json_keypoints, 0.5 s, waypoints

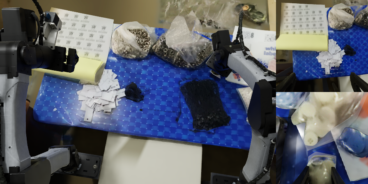R 478 -222 15, 30 -19 -94, -51 -86 1, 36. L 286 336 310, 51 -6 -86, -6 -100 4, 93. Camera -15 56 900, 35 6 -93, 14 -99 -1
{"right": {"points": [442.5, -198.9, 127.1, 492.4, -197.6, 14.4, 463.5, -245.9, 15.1]}, "left": {"points": [225.3, 343.3, 413.4, 282.6, 279.2, 312.4, 289.3, 392.1, 308.0]}}

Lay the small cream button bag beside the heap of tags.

{"right": {"points": [392.5, -208.7, 223.5, 444.9, -182.6, 118.2, 434.3, -197.9, 111.0]}, "left": {"points": [202.5, 312.2, 384.8, 262.7, 205.8, 333.3, 308.1, 305.5, 304.7]}}
